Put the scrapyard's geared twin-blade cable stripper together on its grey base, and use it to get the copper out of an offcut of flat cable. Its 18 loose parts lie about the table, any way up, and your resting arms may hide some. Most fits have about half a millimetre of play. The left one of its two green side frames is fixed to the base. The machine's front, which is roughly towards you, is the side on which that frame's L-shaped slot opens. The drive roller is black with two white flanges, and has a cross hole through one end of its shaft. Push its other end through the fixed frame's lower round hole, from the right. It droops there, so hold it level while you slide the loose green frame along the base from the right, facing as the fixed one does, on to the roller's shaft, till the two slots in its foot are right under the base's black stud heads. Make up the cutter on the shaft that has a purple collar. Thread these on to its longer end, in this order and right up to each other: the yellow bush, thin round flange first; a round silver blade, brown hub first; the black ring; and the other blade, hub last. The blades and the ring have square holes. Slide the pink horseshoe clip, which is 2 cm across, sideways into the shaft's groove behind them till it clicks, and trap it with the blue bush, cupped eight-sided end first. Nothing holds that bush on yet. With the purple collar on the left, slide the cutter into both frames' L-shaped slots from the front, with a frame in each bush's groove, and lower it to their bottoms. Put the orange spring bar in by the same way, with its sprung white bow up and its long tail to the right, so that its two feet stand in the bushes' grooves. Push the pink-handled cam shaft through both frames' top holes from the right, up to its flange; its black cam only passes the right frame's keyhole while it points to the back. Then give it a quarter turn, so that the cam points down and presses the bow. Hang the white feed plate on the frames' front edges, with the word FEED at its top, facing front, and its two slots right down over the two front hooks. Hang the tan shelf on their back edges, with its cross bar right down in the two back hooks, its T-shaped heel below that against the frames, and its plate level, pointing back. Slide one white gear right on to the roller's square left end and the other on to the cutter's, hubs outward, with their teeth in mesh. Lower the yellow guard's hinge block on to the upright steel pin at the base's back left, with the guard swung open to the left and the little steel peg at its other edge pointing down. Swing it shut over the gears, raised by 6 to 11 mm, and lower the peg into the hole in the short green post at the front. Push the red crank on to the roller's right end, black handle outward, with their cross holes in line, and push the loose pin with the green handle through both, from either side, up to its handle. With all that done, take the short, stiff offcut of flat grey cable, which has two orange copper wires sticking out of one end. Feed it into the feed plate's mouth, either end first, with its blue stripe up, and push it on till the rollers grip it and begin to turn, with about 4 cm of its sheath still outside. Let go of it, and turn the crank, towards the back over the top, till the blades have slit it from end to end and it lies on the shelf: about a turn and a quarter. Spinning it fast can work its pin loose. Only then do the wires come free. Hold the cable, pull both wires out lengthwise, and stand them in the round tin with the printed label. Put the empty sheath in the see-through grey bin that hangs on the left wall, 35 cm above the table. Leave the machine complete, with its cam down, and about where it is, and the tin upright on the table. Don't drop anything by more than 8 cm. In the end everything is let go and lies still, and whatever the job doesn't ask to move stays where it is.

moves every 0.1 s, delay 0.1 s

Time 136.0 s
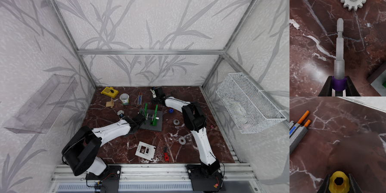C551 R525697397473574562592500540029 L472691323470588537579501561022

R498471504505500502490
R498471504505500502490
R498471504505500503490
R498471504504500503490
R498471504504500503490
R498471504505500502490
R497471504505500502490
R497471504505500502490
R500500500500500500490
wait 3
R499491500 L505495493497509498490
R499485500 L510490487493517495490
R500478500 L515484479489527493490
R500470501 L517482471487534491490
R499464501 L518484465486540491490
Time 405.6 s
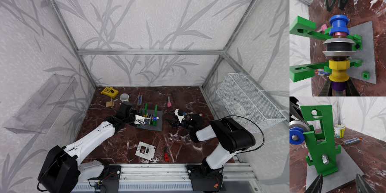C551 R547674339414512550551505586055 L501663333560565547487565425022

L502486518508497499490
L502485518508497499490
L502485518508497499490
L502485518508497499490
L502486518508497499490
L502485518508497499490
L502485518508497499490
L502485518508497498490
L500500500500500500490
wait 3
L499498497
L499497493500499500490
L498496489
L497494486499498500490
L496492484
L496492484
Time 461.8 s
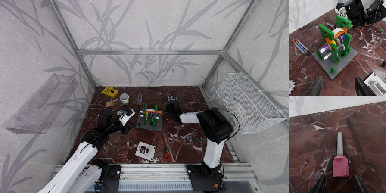C551 R560694378502555583599513489046 L488651319569550553561500421054

R501511512501500507500
R499505514502500506500
R499504515503499506500
R501505514502500505500
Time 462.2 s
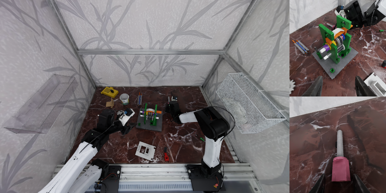C551 R560696380500554584598518489046 L488651319569550553561500421054

R501506513501499504500
R501506514501499503500
R500506514
R501506511
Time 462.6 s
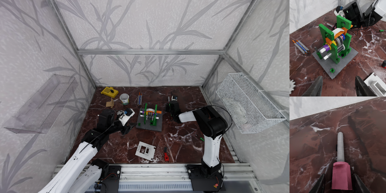C551 R560698382499553585597520489046 L488651319569550553561500421054

R501505508
R501504506
R502503506
R502504506
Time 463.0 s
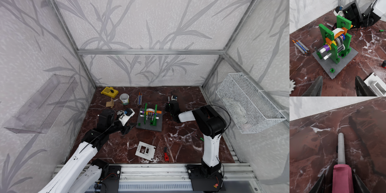C551 R560698383498553585597521489046 L488651319569550553561500421054

R502504506
R502503506
R502504506
R502504506
R502504506
R502504506
R502504506
R502503505
R500502502
hold
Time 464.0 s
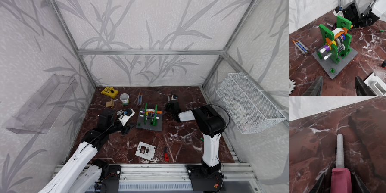C551 R561699384498553585597521489046 L488651319569550553561500421054

R499500500500500500476
R499500500500500500476
R499500500500500500487
R500502499
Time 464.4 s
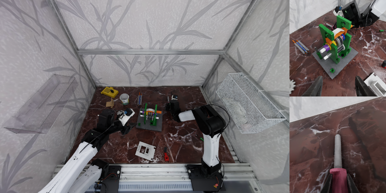C551 R561698384497553585597522490022 L488651319569550553561500421054

R500503499
R500502499
R500502499
R500502499
R500502499
R500502499
R500502499
R500502499
R500502499
R500502499
R500502499
R500502499
R500502499
R500502499
R500502499
R501502499499500500478
R501502499499500500478
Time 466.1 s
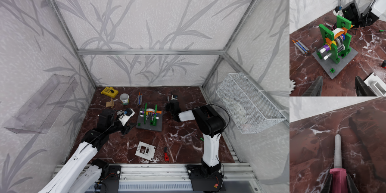C551 R560698385497552585597522490011 L488651319569550553561500421054

R502505497498500499490
R501504497498500499490
R501504497498500499490
R501504497
R501504497
R502504497
R502504497
R502504497
R501504497
R501504497
R501504497
R502504497
R502504497
R502504497
R501504497
R501504497
R501501497
R502498497
R502495497
R501492497
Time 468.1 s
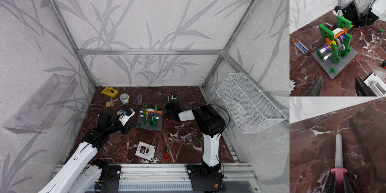C551 R560698385497552585597522490011 L488651319569550553561500421054

R501488497
R501484497
R501477498
R501470499
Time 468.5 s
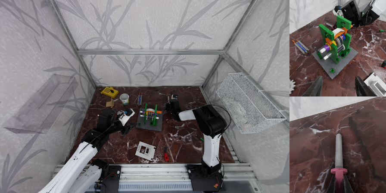C551 R561697384498556583597520489011 L488651319569550553561500421054

R500471501503500501490
R499472504505500502490
R498473507507500503490
R497473508507500503490
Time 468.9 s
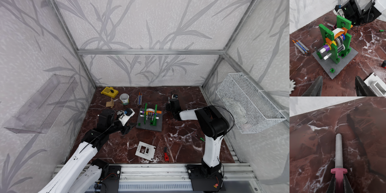C551 R562697382499559581598519488011 L488651319569550553561500421054

R497473508507500503490
R497473508507500503490
R497473507507500503490
R497473507507500503490
R497474508507500503490
R497475508507500503490
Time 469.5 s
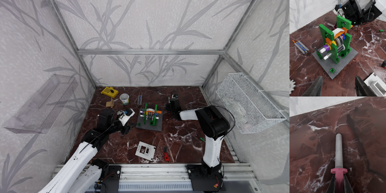C551 R562696382499559581598518488011 L488651319569550553561500421054

R497476508507500503490
R497475509508500503490
R496475509508500503490
R496475509508500503490
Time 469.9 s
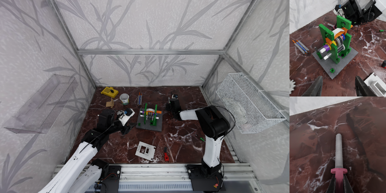C551 R562697382499560580598518488011 L488651319569550553561500421054

R500500500500500500490
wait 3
R499492502502500501490
R498485504504500501490
R498478506505500502490
R498472508506500502490
R498465508508498501490
R496458510511495501490
R496452506514486497490
R497451501515478492490
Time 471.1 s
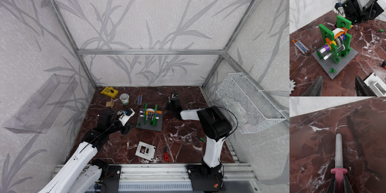C551 R561692382497558581598517492011 L488651319569550553561500421054

R499451494518471487490
R498452491520467484490
R494451488523465482490
R491449487526464481490
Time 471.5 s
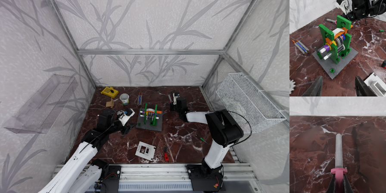C551 R564684377483553583598502519011 L488651319569550553561500421054

R489448484529465480490
R489448482531466479490
R490449479533467479490
R491449477534468479490
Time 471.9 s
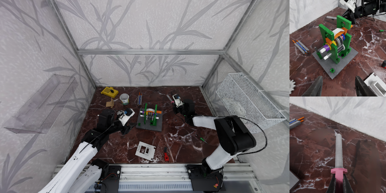C551 R564676371466542584586478546011 L488651319569550553561500421054

R491450474536469478490
R490451471537470478490
R490454468538472478490
R490457466539473478490
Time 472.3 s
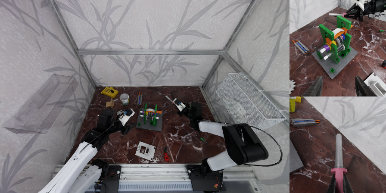C551 R564667362451530582564449557011 L488651319569550553561500421054

R491460464540475478490
R491461463540475477490
R491463461541477477490
R491465460542478477490
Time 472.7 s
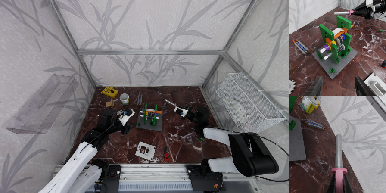C551 R563660352438518576538421549011 L488650319569550553561500421054

R491470458542479478490
R492474457541480478490
R491476461538482481490
R490478464535484483490
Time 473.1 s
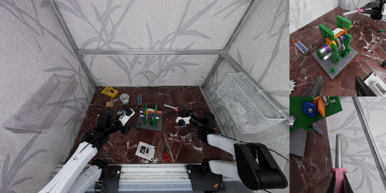C551 R562655340427507568511403522011 L488650319569550553561500421054

R484482475527488488490
R480486483520492492490
R477489492514495495490
R475490495510497498490
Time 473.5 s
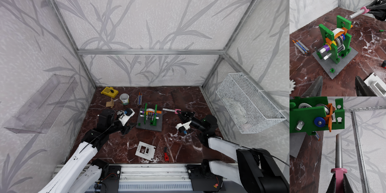C551 R555653335421503561501400507011 L488650319569550553561500421054

R485492499507500499490
R494492502506501500490
R500491502506502500490
R500490501506501500490
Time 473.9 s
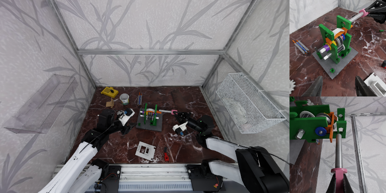C551 R553654335421504561500400507011 L488650319569550553561500421054

R499490500506500500490
R499490500506499501490
R499490499506499501490
R499490499506499501490
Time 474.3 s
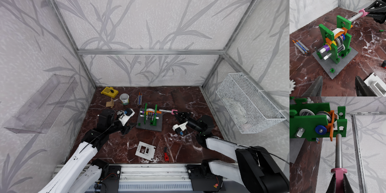C551 R553654336422504562500400506011 L488650319569550553561500421054

R499489499506499501490
R499490499505499501490
R499490499505499501490
R499490499505499501490
R499490499505499501490
R499490499505499501490
R499490499505499501490
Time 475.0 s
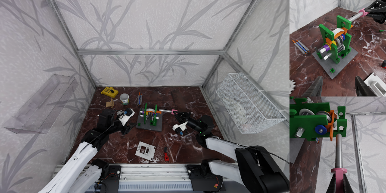C551 R553653336422503562500400506011 L488650319569550553561500421054

R499491499505499501490
R499492499504499500490
R499495499
R499497499
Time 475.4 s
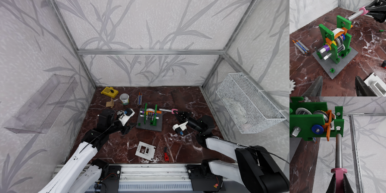C551 R553652336422501562500400503011 L488650319569550553561500421054

R499497499
R499497500
R499497500
R499497500
R499497500
R498497498
R497498496502500500490
R495498495
R494499495
R494500496
R494501498
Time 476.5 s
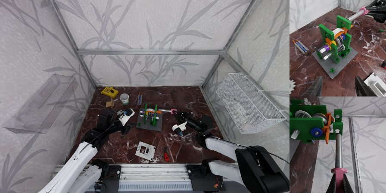C551 R551651335421500561500400501011 L488650319569550553561500421054

R494501499
R494501500501501500490
R496502500
R498502501
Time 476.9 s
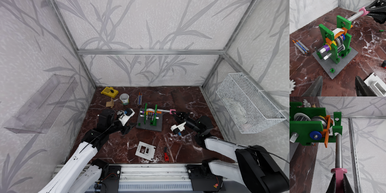C551 R549651334420500561500400500011 L488650319569550553561500421054

R500502501
hold
R500502500
R500502500
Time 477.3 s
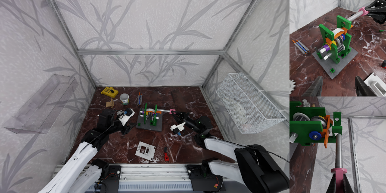C551 R549651335421499561501400500011 L488650319569550553561500421054

R500502500
R500502500
R500502500
R500503500
R500502500
R499503499
R499503499
R499503499
R500503499
R500503499
R500503499
R500503499
R500503499
R500503499
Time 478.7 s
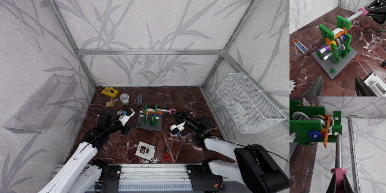C551 R549651335421500562500400500011 L488650319569550553561500421054

R500502499
R500502499
R500502499
R505504498
R510505497
R513506497499501500490
R511503498
R502499498
R496497499
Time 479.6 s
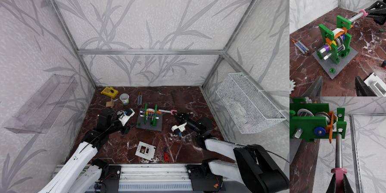C551 R552653335422501563500400501011 L488650319569550553561500421054

R495497499
R494497500
R492497501
R493497502
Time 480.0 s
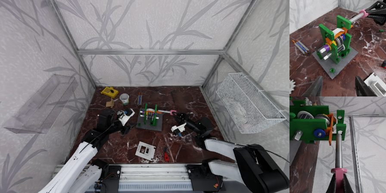C551 R550653334421501562500400501011 L488650319569550553561500421054

R496496503
R499495504
R500495504
R500495503
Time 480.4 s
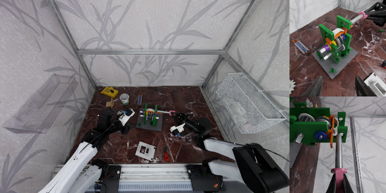C551 R549654334422501562500400502011 L488650319569550553561500421054

R500494503
R500494502
R499494502
R500494502
R499494502
R499494502
R499494502
R499494502
R499494502
R500496501
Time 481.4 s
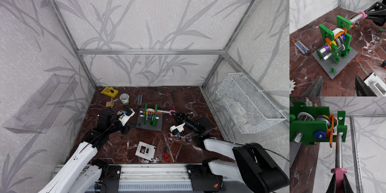C551 R549653334422501562500400501011 L488650319569550553561500421054

R500498501
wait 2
R498499500
R496499500
R494499501
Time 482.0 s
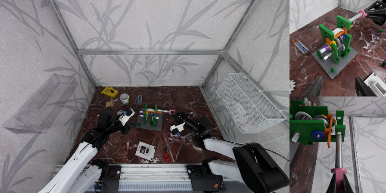C551 R549652334422500562500400500011 L488650319569550553561500421054

R494500502
R494501502
R494501501
R494500501
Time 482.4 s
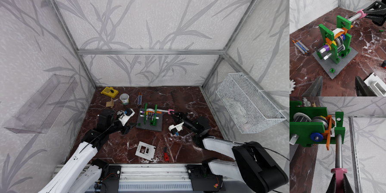C551 R547652335422500562500400500011 L488650319569550553561500421054

R494500501
R494500501
R494500501
R496500501
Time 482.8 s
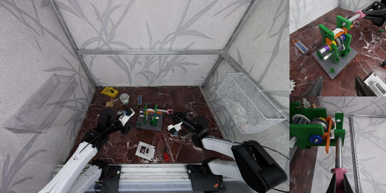C551 R545652335422500562500400500011 L488650319569550553561500421054

R497500500
hold
hold
hold
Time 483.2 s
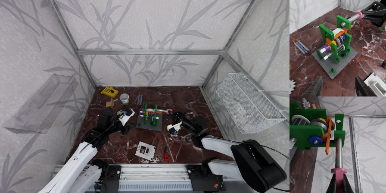C551 R544652335422500563500400500011 L488650319569550553561500421054

hold
R497500500
R494500501
R491500501
R491500502
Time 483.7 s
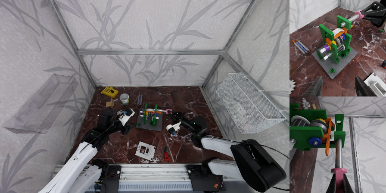C551 R542652336422500562500400501011 L488650319569550553561500421054

R491500501
R492500502501500500490
R492500501
R492499502
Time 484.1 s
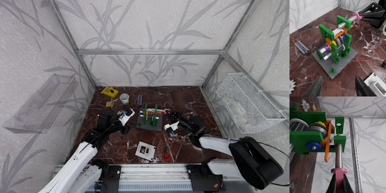C551 R540652336422500562500400501011 L488650319569550553561500421054

R495499501
R498499500
hold
hold
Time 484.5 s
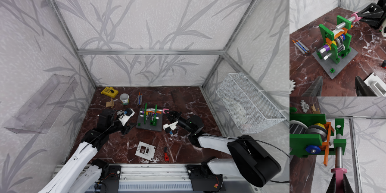C551 R539652336422500562500400500011 L488650319569550553561500421054

R497500500
R494500500
R491500501
R491499501
R491499502
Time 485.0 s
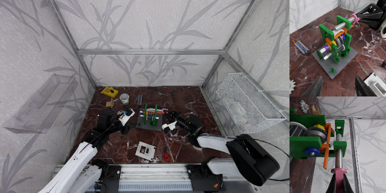C551 R536652337422500562500400500011 L488650319569550553561500421054

R492499502
R494500501
R494500501
R494500501
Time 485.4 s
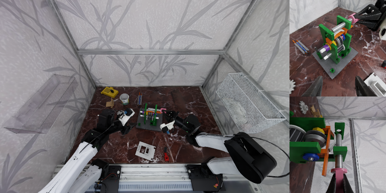C551 R534652337422500562500400500011 L488650319569550553561500421054

R494499501
R497499501
hold
hold
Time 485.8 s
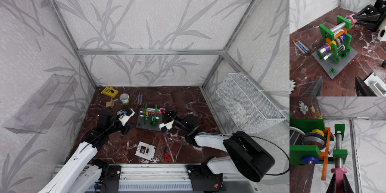C551 R532652337422500562500400500011 L488650319569550553561500421054

hold
R497500500
R494500500
R493499500500499501490
R492499500
R493499501
R493499501
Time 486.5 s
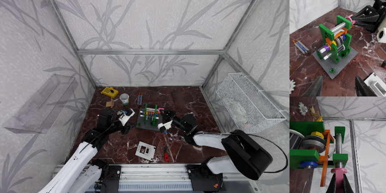C551 R530652338422500562500400500011 L488650319569550553561500421054

R493500501
R493500501
R495500500
R498499500
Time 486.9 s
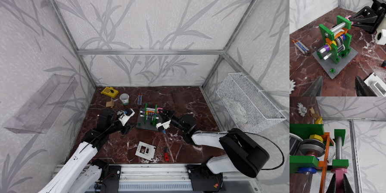C551 R528652338422500562500400500011 L488650319569550553561500421054

R499500500
hold
R499500499494500501490
R499500499488500502490
R499500499483500503490
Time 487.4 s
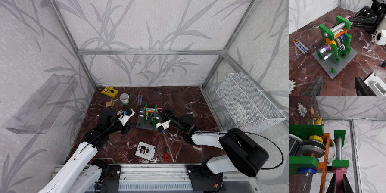C551 R528652338422501562500400502011 L488650319569550553561500421054

R499500498480499503490
R499501498478499504490
R499501498478500504490
R500501499477500504490
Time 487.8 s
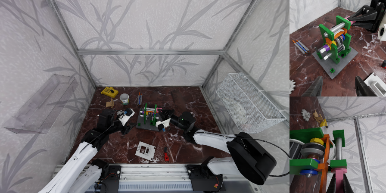C551 R527652338422510561502402520011 L488650319569550553561500421054

R501501499477500504490
R501501499477500504490
R501502499476500504490
R501502499476500504490
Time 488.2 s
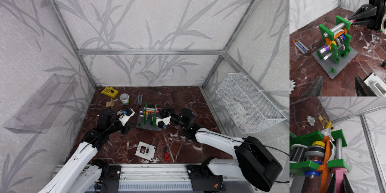C551 R527652339421521558505409540011 L488650319569550553561500421054

R501502498476500505490
R501502498476500504490
R501502498476500504490
R501502498476500504490
